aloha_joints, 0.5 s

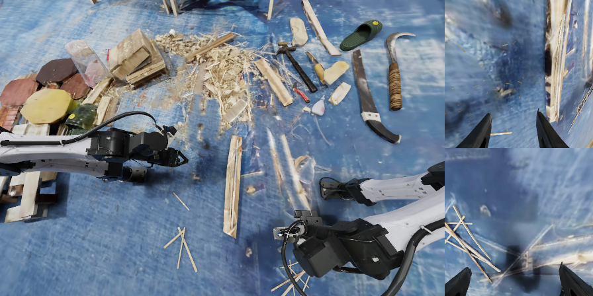R joints 122 90 71 -66 -2 29, -164 -246 122, -9 6 -99, 99 6 -9, 92. L joints -77 67 45 -36 3 -71, 58 199 127, 8 -55 -83, -14 -83 53, 45. Camera -82 -2 722, 32 7 -94, 8 -100 -4
[-1.350, 1.165, 0.789, -0.621, 0.045, -1.239, 0.49, 2.131, 1.564, 1.233, -1.144, -0.041, 0.509, 1.00]

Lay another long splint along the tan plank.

[-1.350, 1.165, 0.789, -0.621, 0.045, -1.239, 0.49, 2.543, 1.616, 1.141, -1.084, -0.006, 0.668, 1.00]
